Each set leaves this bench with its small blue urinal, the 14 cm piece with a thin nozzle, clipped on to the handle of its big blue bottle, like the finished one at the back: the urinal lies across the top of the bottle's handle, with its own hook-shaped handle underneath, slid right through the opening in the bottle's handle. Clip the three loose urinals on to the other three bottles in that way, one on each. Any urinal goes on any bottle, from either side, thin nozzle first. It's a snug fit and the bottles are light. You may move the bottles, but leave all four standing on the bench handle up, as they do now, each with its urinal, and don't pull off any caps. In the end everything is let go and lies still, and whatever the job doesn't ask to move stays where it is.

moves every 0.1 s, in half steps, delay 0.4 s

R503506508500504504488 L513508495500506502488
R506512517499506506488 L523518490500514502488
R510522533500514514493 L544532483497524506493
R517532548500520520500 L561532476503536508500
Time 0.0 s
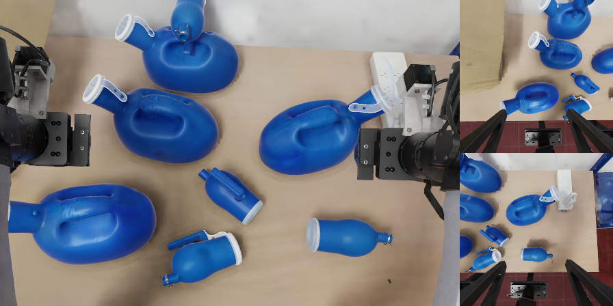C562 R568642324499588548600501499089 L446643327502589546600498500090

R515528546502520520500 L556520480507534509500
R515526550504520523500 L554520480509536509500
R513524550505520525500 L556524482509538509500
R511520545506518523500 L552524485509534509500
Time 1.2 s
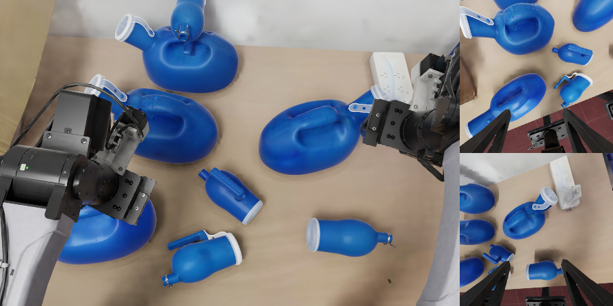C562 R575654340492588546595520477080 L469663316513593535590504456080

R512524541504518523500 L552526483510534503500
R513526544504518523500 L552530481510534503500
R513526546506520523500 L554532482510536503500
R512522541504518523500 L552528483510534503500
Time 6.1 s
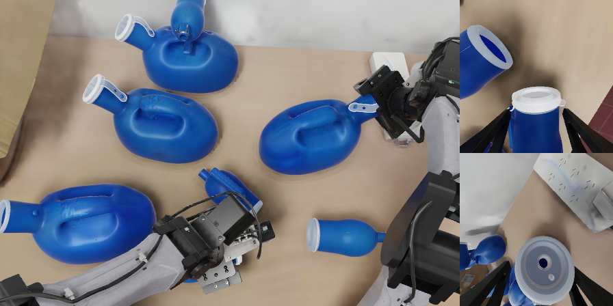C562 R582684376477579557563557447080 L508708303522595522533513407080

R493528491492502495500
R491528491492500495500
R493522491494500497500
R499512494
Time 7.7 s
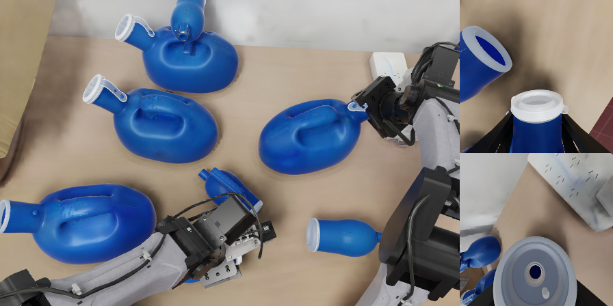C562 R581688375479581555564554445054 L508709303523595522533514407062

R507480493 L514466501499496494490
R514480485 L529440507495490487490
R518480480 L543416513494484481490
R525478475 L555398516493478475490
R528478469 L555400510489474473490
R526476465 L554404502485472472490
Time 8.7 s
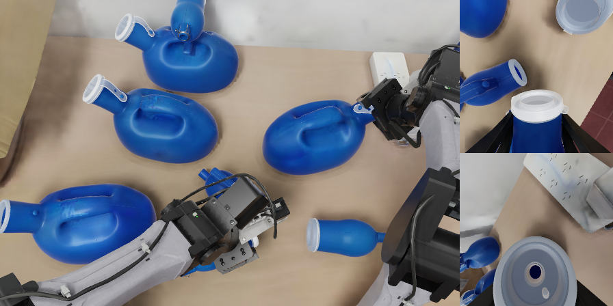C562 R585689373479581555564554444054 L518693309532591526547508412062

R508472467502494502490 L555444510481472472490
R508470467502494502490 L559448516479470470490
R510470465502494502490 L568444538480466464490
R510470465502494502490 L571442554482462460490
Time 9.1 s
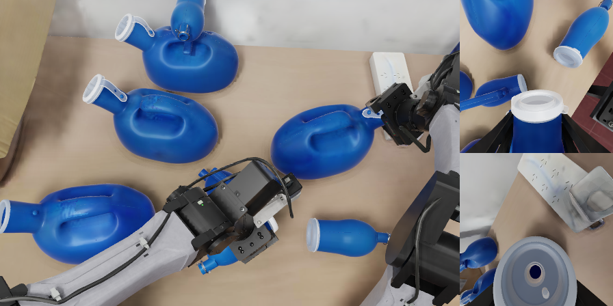C562 R589688371480582554564553444054 L525684311539588527557499418062

R506470466504494502490 L567444572484462458490
R503470468504494502490 L563444587487460456490
R499470474504494502490 L552446574492470461490
R499470476504494502490 L552446574494472461490
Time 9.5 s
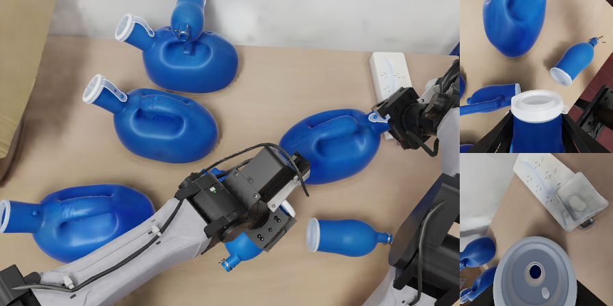C562 R592688368480582553564552443054 L532681315545586526569485430062

R499470476504494502490 L554446578494472459490
R496470477504494502490 L550448576496474463490
R501470474504494502490 L551448584496472461490
R503472472504494502490 L553448586496472461490
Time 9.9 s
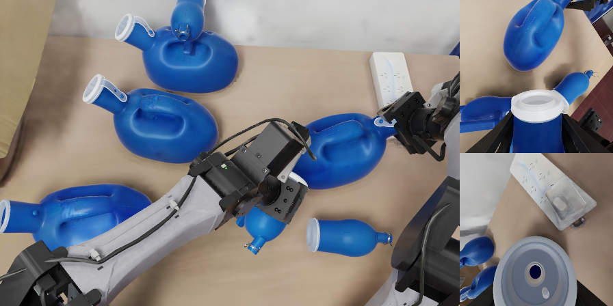C562 R593688366480582553564552444054 L537679326550582529578472443062

R501472472504494502490 L552446580498476462490
R505476468504494500490 L553448584496474461490
R510480465504494500490 L555446588496472459490
R510480465504494500490 L552446580498476462490
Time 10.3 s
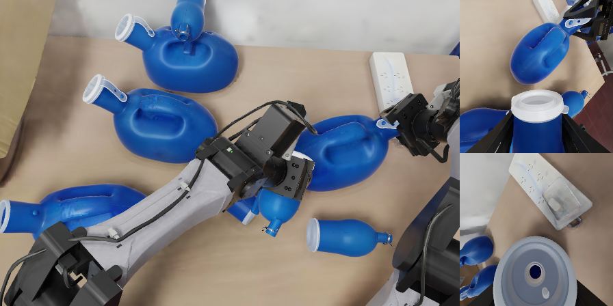C562 R595688365479582553564552444054 L541678335554578533581463454062

R514484461504494500490 L551446584496474461490
R516488460502494498490 L553446588496474459490
R514488461502494498490 L550444582498476462490
R514490463500494498490 L547448586498474462490
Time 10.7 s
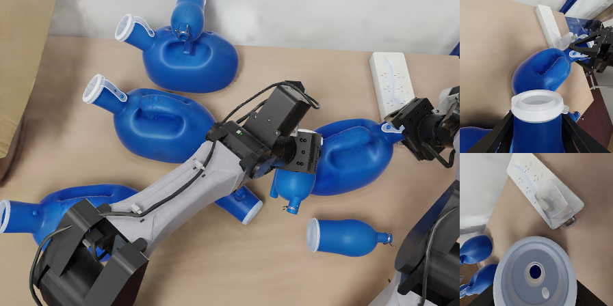C562 R597689362479582554564553444054 L547678346557573538582453467062

R512490463 L547448590496472459490
R510490465 L545446585500476462490
R503488470 L543448589500474460490
R499484474498498500490 L539448587500472462490
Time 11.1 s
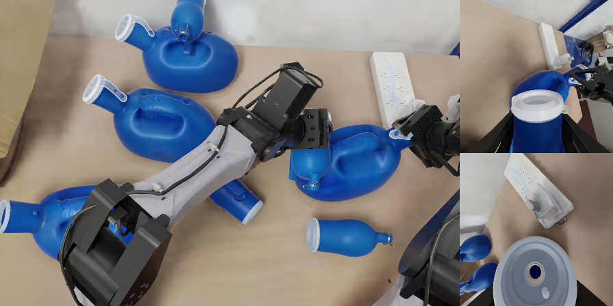C562 R601689359479581555565553446054 L553677357560567543579441481062

R496482477 L537446582500474464490
R494482479 L536452574500474464490
R490480485500498502490 L539458565502476466490
R487480487 L538466554499480468490
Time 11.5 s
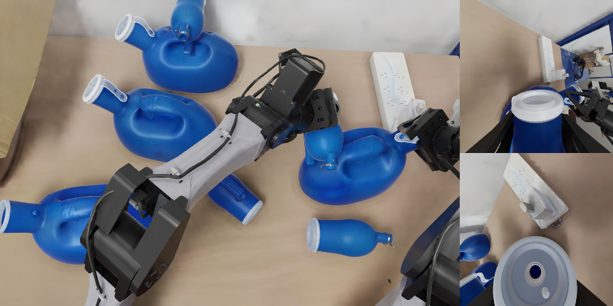C562 R602689358479581555565553446054 L558676367563561548573432493062

R487478489 L537472548499482472490
R485478488 L530472539501486476490
R485482488 L527472527502488480490
R487486489 L528468517504490480490
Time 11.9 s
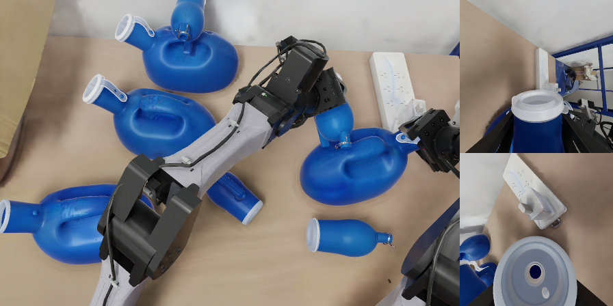C562 R603689358480581555565553446054 L561674375563556553566425501062

R487490489 L531468513506490483490
R487494489 L535470508506492483490
R489498489 L538474504506492483490
R489498489 L534474506506494485490
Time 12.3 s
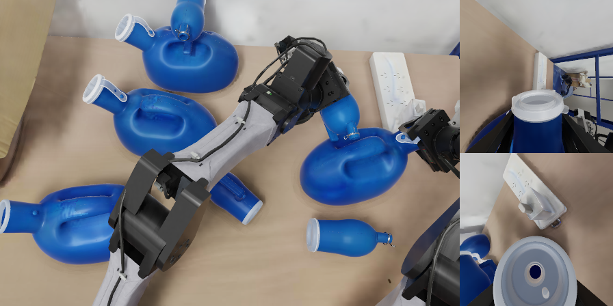C562 R603689358480581555565553446054 L562676378563555555561422508062

R489498487 L525476509505496487490
R489498487 L519478512505496488490
R489498487 L517476512505498490490
R487498487 L517476512507498491490
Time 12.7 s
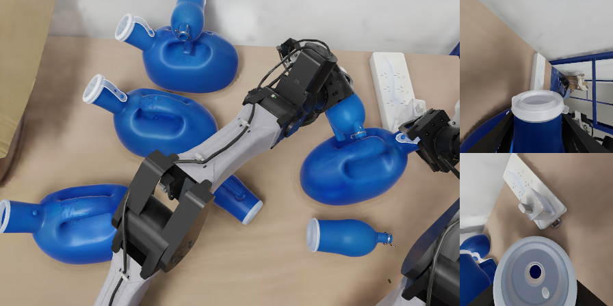C562 R603689358480581556565553446054 L565675377563553557558419510062

R487498487 L517474512507498491490
R487498487 L517472510507498491490
R489498489 L513472507507500493490
R491498493 L510478503505500494490
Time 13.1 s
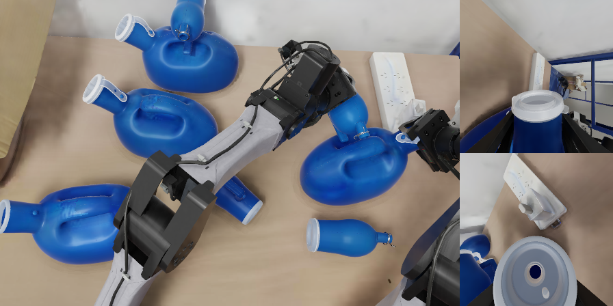C562 R603689358480580556565554446054 L565676377563553557557419512062

R494496495 L506488501
R494496495
R494498495
R496498498
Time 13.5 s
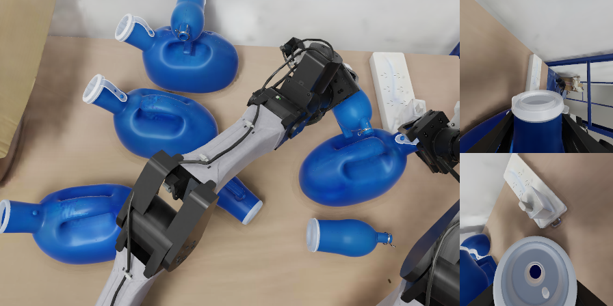C562 R602689357480580556565554446054 L567673379564549559555417510062

hold
hold
hold
L501504492502500500490
